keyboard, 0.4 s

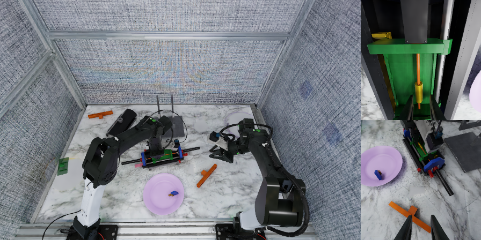R 146 717 414, -73 66 16, 22 0 98, 26. L -112 827 461, 1 100 -2, 23 -2 -97, 21. Camera 887, 0 76 65, 100 -1 0

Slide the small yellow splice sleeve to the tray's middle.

R> x1 L> a1 f5 s1 x1
